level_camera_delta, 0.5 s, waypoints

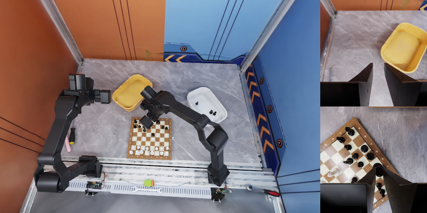R -22 835 388, -19 97 15, 64 1 77, 9. L -303 705 447, 3 75 67, 100 0 -5, 17. Camera 940, 1 88 47, 100 -1 0

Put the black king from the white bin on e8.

R497533501501500500495 L500500500500500500501
